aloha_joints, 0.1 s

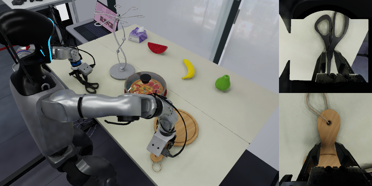R joints -93 -70 126 31 -87 -49 -33, 246 -328 16, -2 2 -100, -22 98 2, 38. L joints -29 80 -33 -17 -10 36 -67, 227 214 15, 4 -23 -97, -98 -18 0, 21. Camera -75 -530 666, 49 51 -70, 72 -69 0
[-0.512, 1.403, -0.571, -0.295, -0.170, 0.635, -1.170, 0.25, -1.632, -1.221, 2.204, 0.540, -1.517, -0.857, -0.578, 0.47]

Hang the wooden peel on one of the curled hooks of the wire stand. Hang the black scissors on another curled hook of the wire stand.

[-0.521, 1.420, -0.451, -0.184, -0.283, 0.552, -1.185, 0.00, -1.721, -1.308, 2.195, 0.550, -1.505, -0.915, -0.700, 0.00]
